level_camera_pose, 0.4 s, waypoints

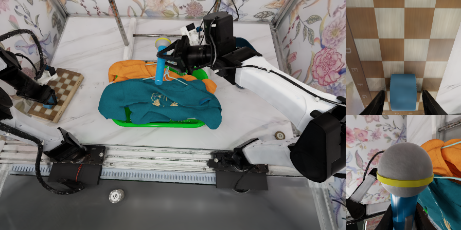R -30 442 377, -90 35 24, 35 93 -3, 29. L -512 652 334, 0 100 0, 96 0 -28, 55. Camera 700, 0 92 38, 100 0 0
R492610344410535524535593497029 L372663333500600500596500472055

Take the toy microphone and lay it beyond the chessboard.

R492610344410535524535593497014 L375649334504600502596497474056
